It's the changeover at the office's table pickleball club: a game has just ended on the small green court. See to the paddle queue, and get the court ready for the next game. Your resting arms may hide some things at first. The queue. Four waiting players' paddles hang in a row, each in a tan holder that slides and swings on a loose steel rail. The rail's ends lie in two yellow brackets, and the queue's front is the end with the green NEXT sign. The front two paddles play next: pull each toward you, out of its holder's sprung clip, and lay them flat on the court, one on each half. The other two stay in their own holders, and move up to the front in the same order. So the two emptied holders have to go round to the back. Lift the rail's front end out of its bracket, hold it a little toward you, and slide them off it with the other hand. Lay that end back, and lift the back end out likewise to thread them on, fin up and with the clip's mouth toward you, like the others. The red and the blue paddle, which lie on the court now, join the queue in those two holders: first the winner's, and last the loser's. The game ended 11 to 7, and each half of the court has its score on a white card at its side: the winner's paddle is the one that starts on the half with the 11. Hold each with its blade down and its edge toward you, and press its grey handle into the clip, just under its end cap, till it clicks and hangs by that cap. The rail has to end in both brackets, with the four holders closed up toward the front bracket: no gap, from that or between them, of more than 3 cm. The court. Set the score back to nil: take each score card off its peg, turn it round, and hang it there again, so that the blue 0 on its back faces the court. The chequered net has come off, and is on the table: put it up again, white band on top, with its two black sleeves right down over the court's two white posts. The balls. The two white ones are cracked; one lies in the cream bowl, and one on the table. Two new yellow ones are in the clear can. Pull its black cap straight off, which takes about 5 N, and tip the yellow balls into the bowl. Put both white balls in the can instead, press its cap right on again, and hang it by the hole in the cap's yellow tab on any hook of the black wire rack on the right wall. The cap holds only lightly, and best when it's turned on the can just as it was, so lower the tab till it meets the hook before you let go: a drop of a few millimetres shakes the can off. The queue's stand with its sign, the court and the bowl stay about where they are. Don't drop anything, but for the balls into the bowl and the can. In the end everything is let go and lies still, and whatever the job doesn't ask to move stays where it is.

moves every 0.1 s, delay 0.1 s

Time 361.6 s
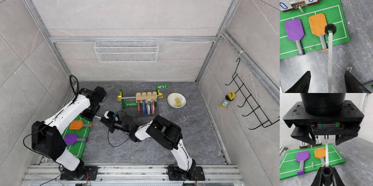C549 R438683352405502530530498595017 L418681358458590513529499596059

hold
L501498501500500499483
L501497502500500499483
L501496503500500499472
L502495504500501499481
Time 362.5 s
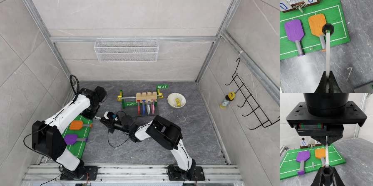C549 R438683351405502530530498595017 L418681358457590513529500596005

L502494502
L502495502
R501502500499499499528 L502497501
R501504499499499498528 L502498501
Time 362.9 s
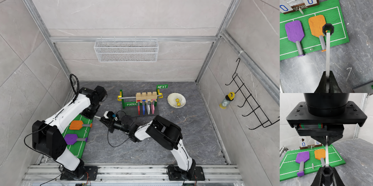C549 R438682352405501530530498595018 L418680359457589513530500596005

R501504499499499498523 L502499501
R501504499
R501504499
R501504499
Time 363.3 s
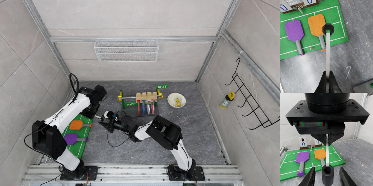C549 R438682352405501530530498595043 L419680359458590513530500595005

R519503493 L487502502
R537502488499501499500 L473502504501498500496
R552495484499506497500 L458508493501492500496
R554474485500511499500 L451513480501488500496
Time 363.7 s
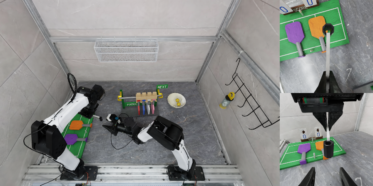C549 R443689349405509530530500595043 L416680360458590512529501596005

R553461487500517497500 L450516469502485500496
R553467489498523493500 L450516468503483500496
R555481490494527488500 L449520477503486500496
R557495489491529483500 L448523486503490501496
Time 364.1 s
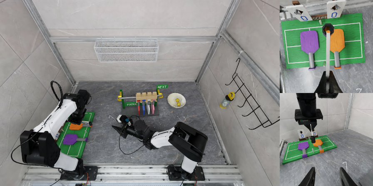C549 R461680344409512541541499591043 L399684350457590503513502599005

R542508497491523485500 L461526497503496501496
R528516503493517489500 L474526504504501501496
R515523506494511491500 L488523508504503501496
R509520504495507494500 L494523509504503501496
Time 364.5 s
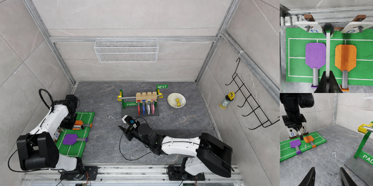C549 R473674340422523558559497581043 L385693344457590498502503600005

R505511501497504497500 L496523507504501501496
R503507500498503499500 L497526505503501501496
R502505500 L497520504
R501503500 L497513504
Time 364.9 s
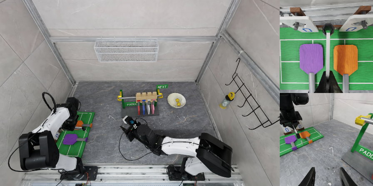C549 R475678341425528560562497579043 L384699346456590501505502600005

L497507504
L498506501
R499498499 L498506499
R499498499 L498504499
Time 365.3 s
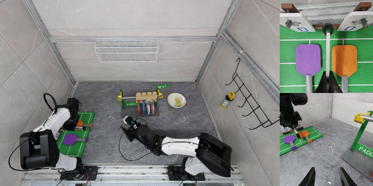C549 R475678341426528561563497578043 L384701347456590502505500600005

L498502500
hold
hold
hold
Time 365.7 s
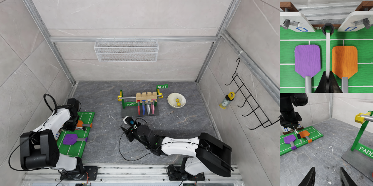C549 R475678341426528561563497578043 L384701347456590503505499600005

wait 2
L499502499
L499505499499499500496
L499507499
L499507500500498500496
L498506500
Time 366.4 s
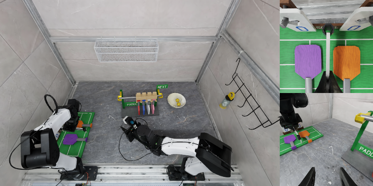C549 R475678341426528561563497578043 L384703346456590501504501600005

L498506501
L499504501
L500502502
hold
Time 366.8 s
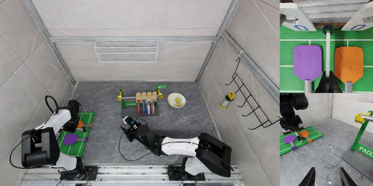C549 R475678341426528561563497578043 L383705346456590501504501600005

hold
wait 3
L499500501501498501496
L499500502
L499500502
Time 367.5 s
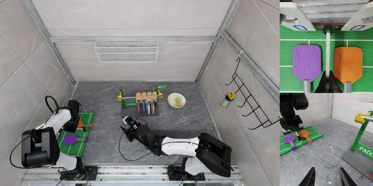C549 R475678341426528561563497578043 L383705346456590501503500600005

L499501502
L499501502
L499503501
L499505501
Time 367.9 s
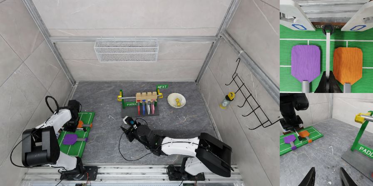C549 R475678341426528561563497578043 L383706347456590501502500600005

L499507500
L499508500
L499507501
L499507501
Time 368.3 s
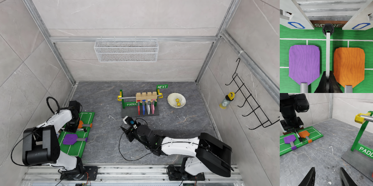C549 R475678341426528561563497578043 L383708347456590501502500600005

L499508501
L499507500
L499507501
L499507501
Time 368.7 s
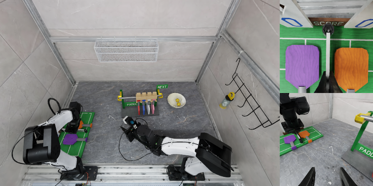C549 R475678341426528561563497578043 L383711347456590501502500600005

L499507501
L499507500
L499507501
L499507501
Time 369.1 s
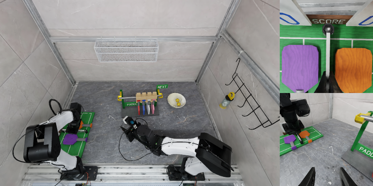C549 R475678341426528561563497578043 L383713347456590501502500600005

L499505501
L499504501
L500500500500500500496
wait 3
L500501500
L500502500500500498496
L500503500
L500504500500500497496
L500503500500500497514
L500503500500500497511
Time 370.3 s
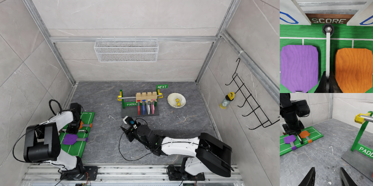C549 R475678341426528561563497578043 L383714347457590501501500600006

L500502500500500498508
L502502500
L502502500
L502502499
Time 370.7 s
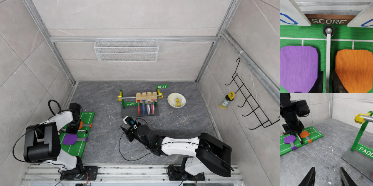C549 R475678341426528561563497578043 L383714347458591501501499600015

L506484499
L511466498
L520453502500504501513
L527446507503507503513
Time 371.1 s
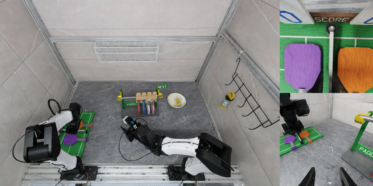C549 R475678341426528561563497578043 L384711346459591500502501600018

L536452509502513505528
L539460507501516508522
L540463508501518511532
L538462511502518513522
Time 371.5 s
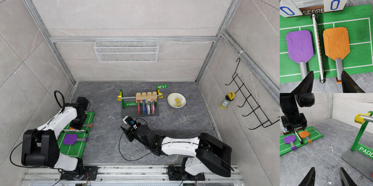C549 R475678341426528561563497578043 L395700350458591508516499599048

L522468508503510510511
L506477504503503508500
L495488499501499506500
L494490499501498505500
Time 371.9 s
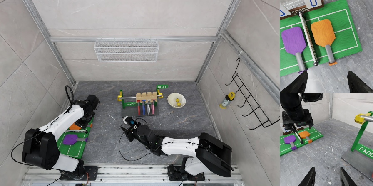C549 R475678341426528561563497578043 L407693354455587517533499594070

L495491501501499504500
L496491501502499504500
L497492502502499503500
L498494502
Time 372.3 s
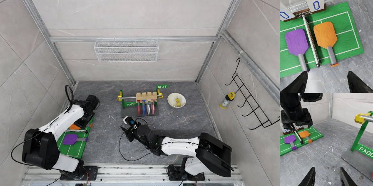C549 R475678341426528561563497578043 L406692354452586516532500595070

L499496502
L500498501
hold
hold
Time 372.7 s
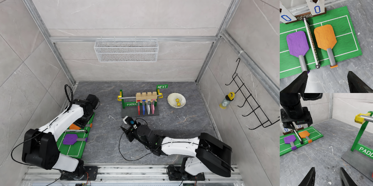C549 R475678341426528561563497578043 L405690354451585517531499595070

hold
hold
hold
hold
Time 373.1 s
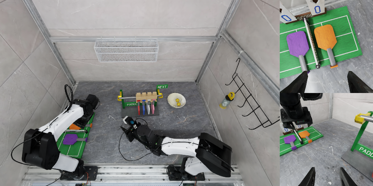C549 R475678341426528561563497578043 L405690354450585517531499595070

hold
hold
hold
hold
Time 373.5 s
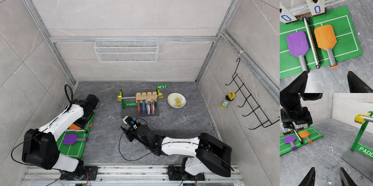C549 R475678341426528561563497578043 L405690354450585517531499595070

hold
hold
hold
